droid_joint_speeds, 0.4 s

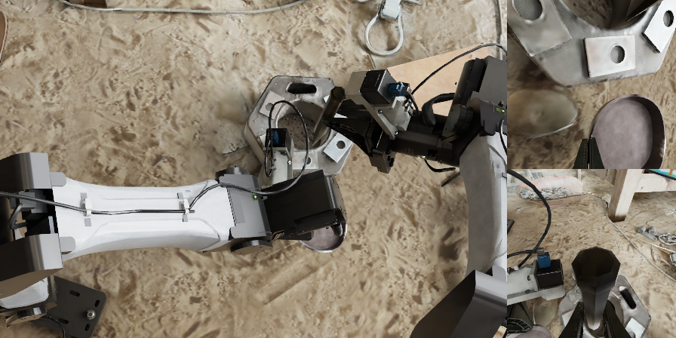R joints -1 97 74 -55 -63 -82, 334 -86 184, 10 89 -44, 99 -8 8, 20. L joints -59 95 59 -29 -12 -72, 225 -76 61, 40 -25 -88, 21 -91 35, 4. Camera -2 4 851, 32 -2 -95, 30 -95 12

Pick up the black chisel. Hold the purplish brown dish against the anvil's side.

[0.00, 0.00, 0.01, -0.02, 0.01, -0.02, 1.00, 0.00, 0.00, 0.00, -0.01, -0.02, 0.00, 1.00]
